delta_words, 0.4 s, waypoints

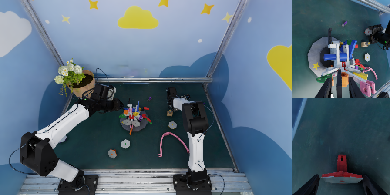R 235 857 654, 34 75 57, 36 45 -82, 68. L -152 673 488, 48 73 48, 86 -49 -12, 28. Camera 889, 0 77 63, 100 0 0

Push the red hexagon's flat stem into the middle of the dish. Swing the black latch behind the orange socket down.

R right 0 close 55 L right 0 tipaway 0 close 28
